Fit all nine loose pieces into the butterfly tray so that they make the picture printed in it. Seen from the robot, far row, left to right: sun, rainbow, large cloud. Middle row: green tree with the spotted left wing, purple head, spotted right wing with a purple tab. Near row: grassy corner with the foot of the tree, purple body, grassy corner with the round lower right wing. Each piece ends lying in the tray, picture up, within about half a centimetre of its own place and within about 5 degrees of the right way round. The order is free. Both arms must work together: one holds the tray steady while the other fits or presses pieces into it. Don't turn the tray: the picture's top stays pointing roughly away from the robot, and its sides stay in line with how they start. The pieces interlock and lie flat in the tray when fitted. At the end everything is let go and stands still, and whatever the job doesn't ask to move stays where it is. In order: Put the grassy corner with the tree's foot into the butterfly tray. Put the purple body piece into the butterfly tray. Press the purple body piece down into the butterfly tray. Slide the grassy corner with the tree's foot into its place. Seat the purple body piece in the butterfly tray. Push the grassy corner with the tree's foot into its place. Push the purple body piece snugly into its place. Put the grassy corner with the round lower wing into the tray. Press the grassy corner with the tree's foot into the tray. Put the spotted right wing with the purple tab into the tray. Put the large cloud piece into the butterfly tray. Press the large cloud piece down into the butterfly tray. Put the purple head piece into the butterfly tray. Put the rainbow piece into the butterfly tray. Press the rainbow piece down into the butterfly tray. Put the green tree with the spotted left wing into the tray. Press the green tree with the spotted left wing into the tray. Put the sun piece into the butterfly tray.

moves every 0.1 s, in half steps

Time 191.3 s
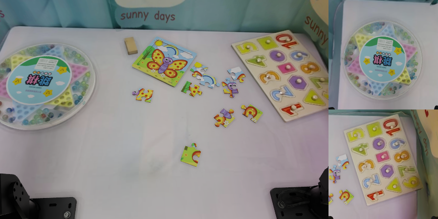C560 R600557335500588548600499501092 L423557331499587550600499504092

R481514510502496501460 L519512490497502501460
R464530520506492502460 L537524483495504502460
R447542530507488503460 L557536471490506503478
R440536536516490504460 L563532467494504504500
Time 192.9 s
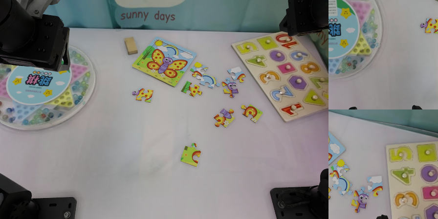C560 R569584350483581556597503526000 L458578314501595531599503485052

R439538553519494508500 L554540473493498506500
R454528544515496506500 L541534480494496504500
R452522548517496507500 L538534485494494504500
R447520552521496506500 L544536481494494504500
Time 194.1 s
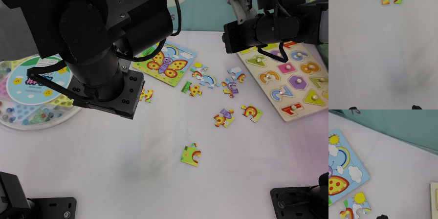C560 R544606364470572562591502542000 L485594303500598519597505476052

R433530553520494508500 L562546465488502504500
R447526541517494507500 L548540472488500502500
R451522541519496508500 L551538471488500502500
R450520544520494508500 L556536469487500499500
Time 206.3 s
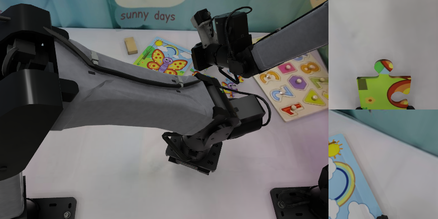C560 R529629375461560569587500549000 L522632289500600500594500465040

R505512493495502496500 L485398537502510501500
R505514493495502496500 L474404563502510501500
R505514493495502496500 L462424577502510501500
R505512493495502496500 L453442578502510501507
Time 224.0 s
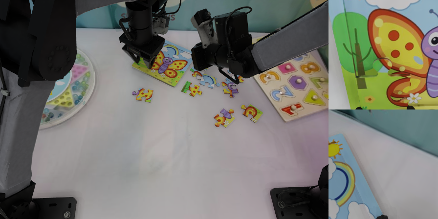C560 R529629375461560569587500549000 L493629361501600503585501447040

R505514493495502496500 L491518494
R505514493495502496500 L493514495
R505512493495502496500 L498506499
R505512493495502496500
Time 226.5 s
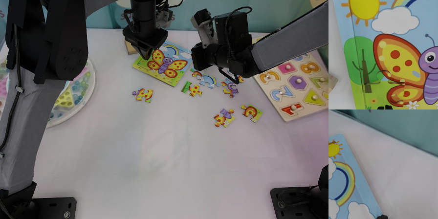C560 R529629375461560569587500549000 L495627365501600502584501447001

R505512493495502496500 L496494494
R505512493495502496500 L498494495
R505512493495502496500 L499496497
R505514493495502496500
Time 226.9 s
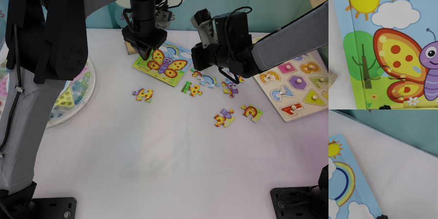C560 R529629375461560569587500549000 L494627364500600501585501447000

R505512493495502496500 L500508500
R505512493495502496500 L500520500
R505514493495502496500 L500528500
R505512493495502496500 L500538500
R505512493495502496500 L503538503
R505512493495502496500 L506534507
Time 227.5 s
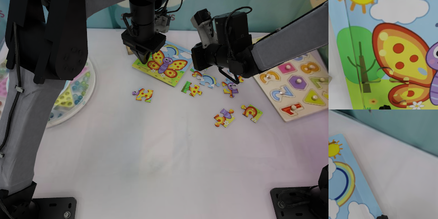C560 R529629375461560569587500549000 L494630363499600499585500447000

R505514493495502496500 L508528507
R505512493495502496500 L506524507
R505512493495502496500 L506506507
R505512493495502496500 L505490504
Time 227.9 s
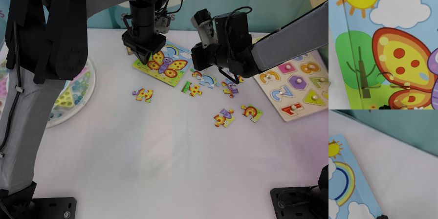C560 R529629375461560569587500549000 L494631364499600500585501447000

R505512493495502496500 L502468501
R505514493495502496500 L500446496
R505514493495502496500 L494442489
R505512493495502496500 L489444480
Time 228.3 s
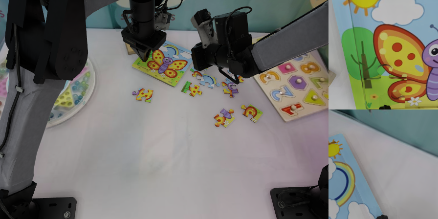C560 R529629375461560569587500549000 L494628363499600499585500447000

R505512493495502496500 L492450484
R505512493495502496500 L494452489506500496500
R505512493495502496500 L497456492506500496500
R505512493495502496500 L499462493506500496500
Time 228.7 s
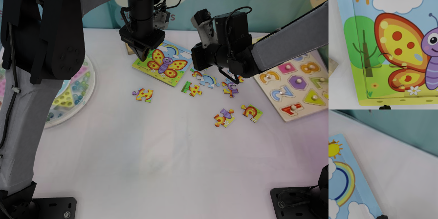C560 R529629375461560569587500549000 L493626362499600499585500447000

R505514493495502496500 L500466496506500496500
R505514493495502496500 L500468496506500496500
R505512493495502496500 L501470498506500496500
R505512493495502496500 L502478501
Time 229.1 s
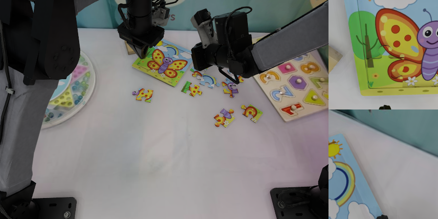C560 R529629375461560569587500549000 L492622362500600501585501447000

R505512493495502496500 L502492501
R505512493495502496500 L500504500
R505514493495502496500 L500508500
R505512493495502496500 L501506503
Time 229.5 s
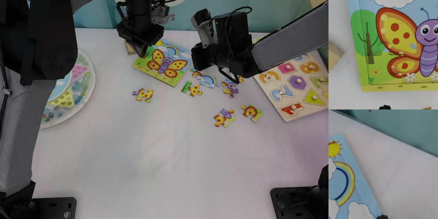C560 R529629375461560569587500549000 L492621362500600501585501447000

R505514493495502496500 L503504503
R505512493495502496500 L503504503
R505512493495502496500 L503504503
R505512493495502496500 L503504503
R505512493495502496500 L503504503
R505514493495502496500 L503504503
R505514493495502496500 L503504503
R505512493495502496500 L501504503
R505512493495502496500 L502504501
R505512493495502496500
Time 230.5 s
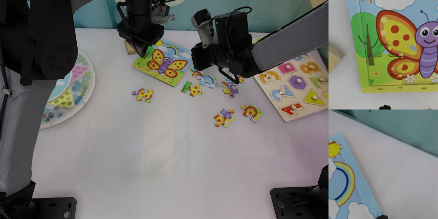C560 R529629375461560569587500549000 L492621362500600502585501447000

R505512493495502496500
R505514493495502496500
R505514493495502496500
R505488493489506495500
R505464493485512494500
R507436492479518494500
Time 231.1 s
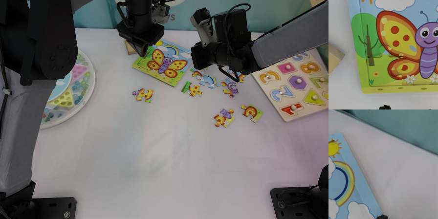C560 R529629375463565567588501548000 L493621362500600502585501447000

R510408491477524493500
R511380494480528496500
R498382504495522502500
R501356507505524509500
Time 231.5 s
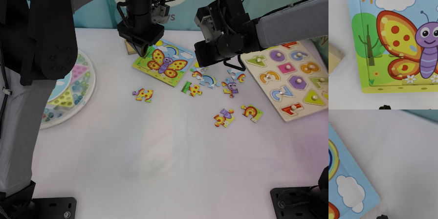C560 R535629369478582553592500539000 L493621362500600502585501447000

R490360520518518514500
R480360533527512518500
R468366545535508521500
R480350539531514519500
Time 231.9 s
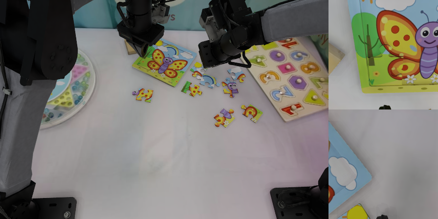C560 R539628366484587547594499534000 L492621362500600502585501447000

R477348545532512522500
R471346551536510523500
R465358555540508525500
R464370552538506522500
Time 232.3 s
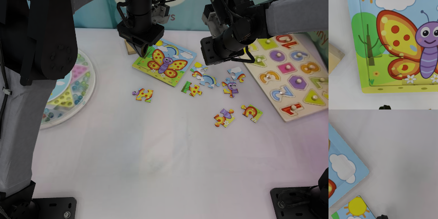C560 R540625365486588546595499531000 L492621362500600502585501447000

R480352544533512520500
R480350548535512521500
R479360546535510521500
R501376524526514515500
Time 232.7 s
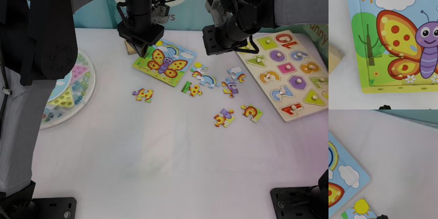C560 R540617366486586549596499528000 L492621362500600502585501447000

R524382505515520511500
R540368497513524510500
R530370510519522512500
R536374506518524509500 L511502489499502502540
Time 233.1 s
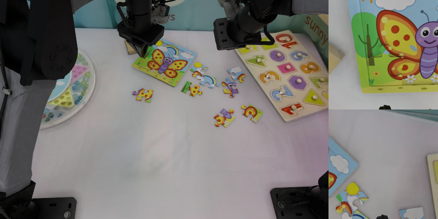C560 R546609362492589546598499519000 L492621362500600502585501447007

R542382498512524507500 L524502479499504502540
R552380489511528505500 L531500472500504500535
R539388499515522506500 L531496476500504500511
R541388495519518508500 L543488468503504499506
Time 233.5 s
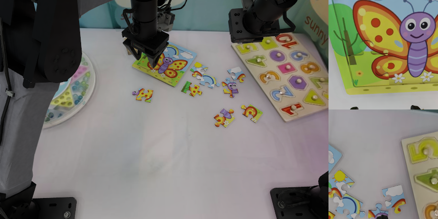C560 R554602358500591541599496509000 L496623358499600499583501444049

R545390490519516508500 L554480462503502497500
R557384487519516508500 L566480449503504497500
R540390497523512507500 L553476461506502496500
R538390496525508508500 L555470460507502494500
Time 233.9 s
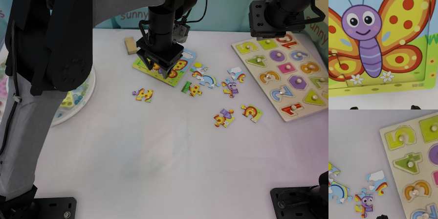C560 R563595354504593538600495503000 L505626349497600497580501439050

R541394491525502508500 L555464460507502494500
R553388487527502509500 L566458456507502492500
R536394495529498509500 L552456467509500493500
R531394493528494511500 L557456461509502493500
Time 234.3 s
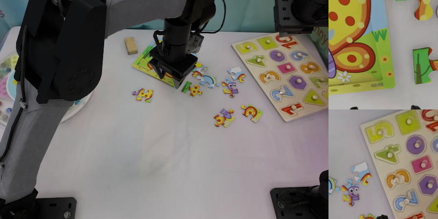C560 R573588349506593538600495498000 L513626342496600497577501437050

R532396489526490511500 L560454460507502492500
R545392484524492510500 L566454454507502492500
R530400491527492509500 L556454464507502492500
R526398489527490507500 L558454463507502492500
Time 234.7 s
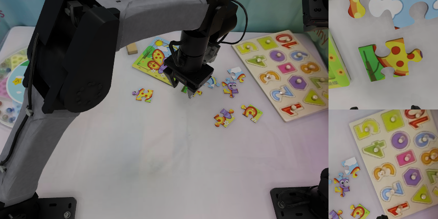C560 R581581345505593537600496496000 L521626335497600498574501433050

R530402484526488506500 L559458461506500491500
R545394480526490506500 L567460452505502493500
R531404487527490507500 L551468460
R528404483528488505500 L550476451500502500500
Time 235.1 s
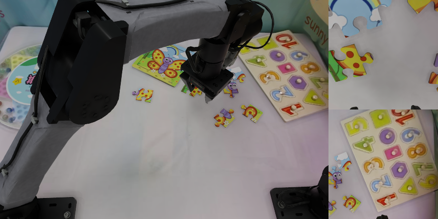C560 R590574341505593537600497496000 L531622329502600502572500431050

R532404481526486504500 L547486448497502503500
R541400478526488504500 L551490443
R530408484529488503500 L539488453497500503500
R514418486528486501500 L529496456497502503500
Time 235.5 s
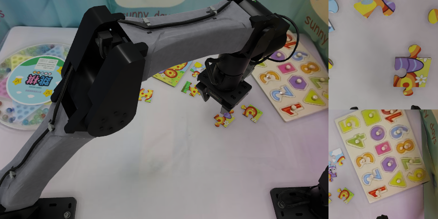C560 R598568337503593537600499495000 L540622321501600501569500428050

R506426490526486500500 L521502465
R509426495528488501500 L520508472498502504500
R507430499528490501500 L520508478
R500438504529490499500 L516498481
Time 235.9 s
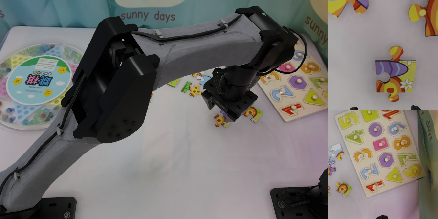C560 R601564334502593536600500497000 L543626318500600500568501427050

R492444510529490499500 L510496487
R490446513529490499500 L507496494
R491446516529492499500 L503502497
R491446516529492499500 L505508498
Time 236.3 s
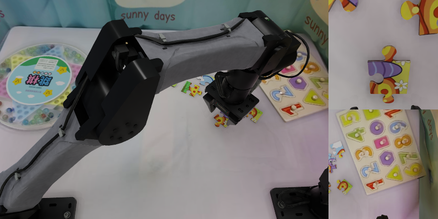C560 R601564333500593536600500498000 L543627317499600500568501427050

R493446517529494497500 L506514496
R494454515527494498500 L506514496
R496462516522496498500 L506512496
R500476517516498498500 L506506496
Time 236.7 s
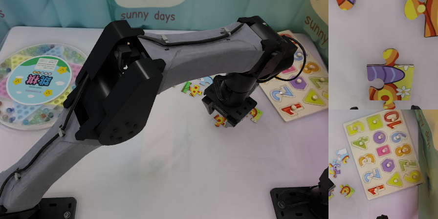C560 R600558334500589545600500501000 L543629317499600500568501427050

R501490518509500499500 L508500497
R502500512 L508498497
R500502506 L506498496
R501504503 L503498497
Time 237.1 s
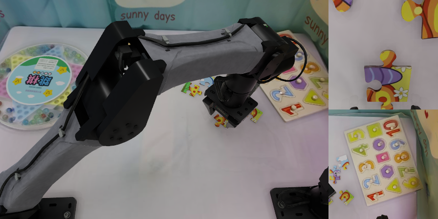C560 R600557335500588548600499501000 L544629316499600500568501427050

R500506500
R500506500
R500506500
R501506498
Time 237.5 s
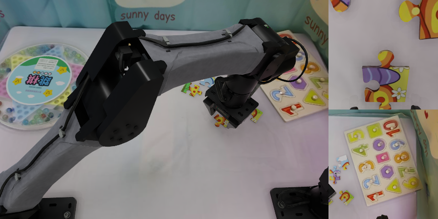C560 R600557336500588548600499501000 L544629316500600500569501427050

R501506498
R500506500
R500506500
R501506498
R501506498 L500504500500502500500
R500506500 L502510501
R500504500 L500514500
R500506500 L500518500
R501506498 L500522500
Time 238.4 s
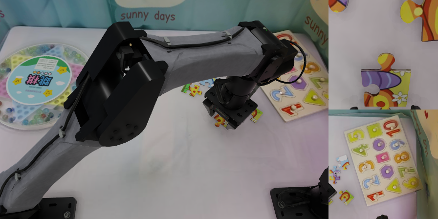C560 R600557335500588548600499501000 L544631316500600500569501427050

R501504498 L502514501
L502510501
L500508500
L498508499
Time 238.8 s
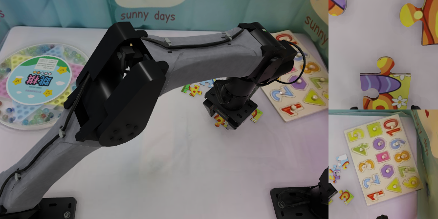C560 R600557335500588548600499501000 L544631316500600501569500427050

L498508499
L498508499
L498506499
L498506499
L498506499
L498504499
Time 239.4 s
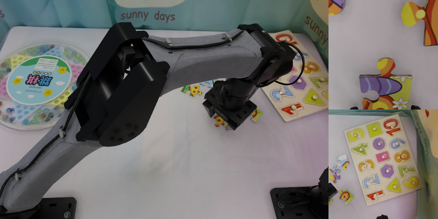C560 R600557336500588548600499501000 L544632316500600500569500427050

hold
hold
hold
L500500500501502498495
L500500500501502498495
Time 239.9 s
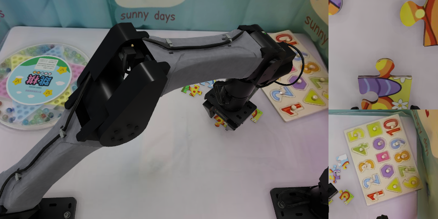C560 R600557335500588547600499501000 L544632316500600500568500427047

L498500499500500500494
L497500501500500500494
L497500501500500500494
L497500501502500501494
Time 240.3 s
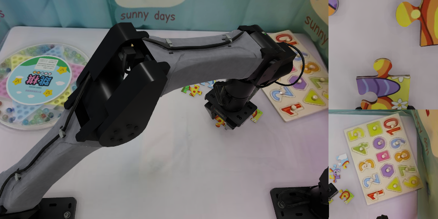C560 R600558335500588547600500501000 L544632316501600500568500427040

L497500503502500501494
L495500502500500500494
L496500500499500502495
L496500500499498502507
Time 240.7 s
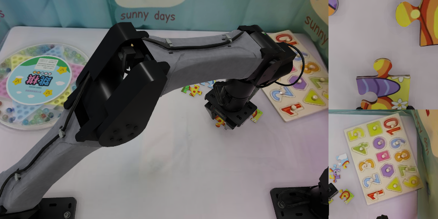C560 R600558335500588547600500501000 L544632316501600500568500426039

L497476501502510501500
L497454503502522501500
L489432511501536503500
L482414518502544501500
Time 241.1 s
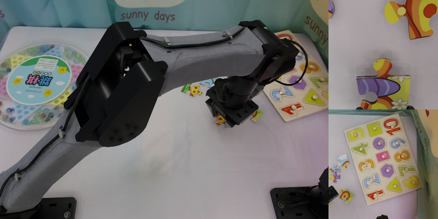C560 R600557335500588547600499501000 L545628316501600501559500419039

L465424533501550503500
L439448544500552506500
L423456561500552504500
L421458571502550501500
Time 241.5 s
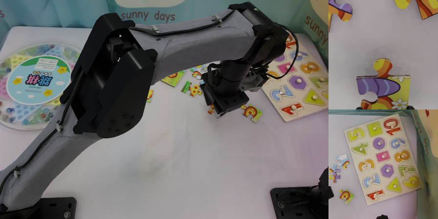C560 R600557335500588547600499501000 L537627322497600499538500408039

L442452552503540497500
L455440553506542491500
L458438556506546490500
L468440547507540488500
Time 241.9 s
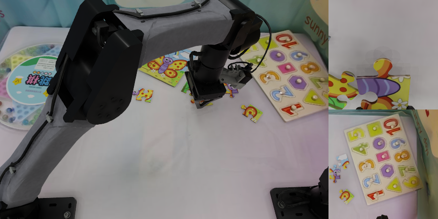C560 R600557335500588547600499501000 L528627330495600498519499402039

L459444559509540489500
L454446565508542490500
L465446553509536489500
L461446558509538489500
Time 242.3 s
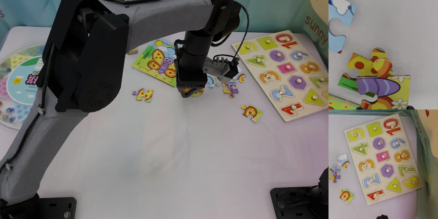C560 R600557335500588547600499501000 L520627337495600498501498400039

L455446562508542490500
L466444551508536490500
L459444559508538490500
L455444564508542490500
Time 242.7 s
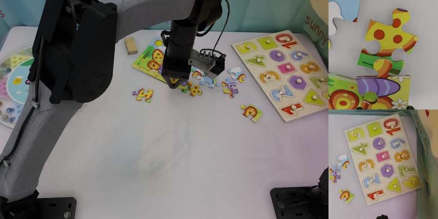C560 R600557335500588547600499501000 L513627345495600498483497401039

L465444553508536490500
L460446561508540490500
L461450560508542490500
L466454551506538491500
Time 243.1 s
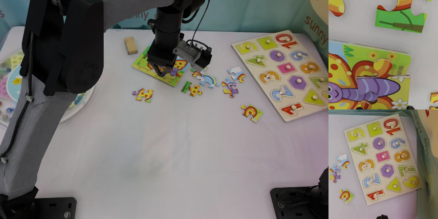C560 R600557335500588547600499501000 L506625353497600500466499406039

L467472543504536495500
L474484532502534494500
L479498526501532498500
L482502523501526498500
